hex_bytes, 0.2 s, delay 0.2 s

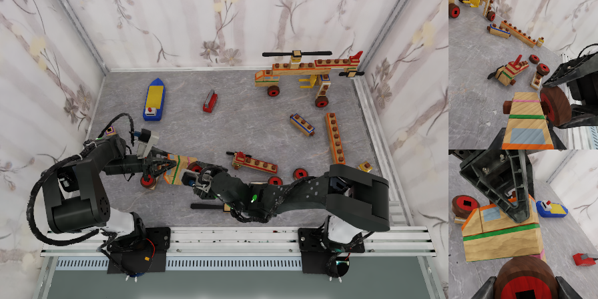R -105 736 312, -71 34 62, 40 -53 75, 51. L -181 727 345, 96 21 18, 25 -46 -85, 31. Camera 879, -2 88 47, 100 2 0

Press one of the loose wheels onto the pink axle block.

800800800800800800E558007FB7FE800800800FFF
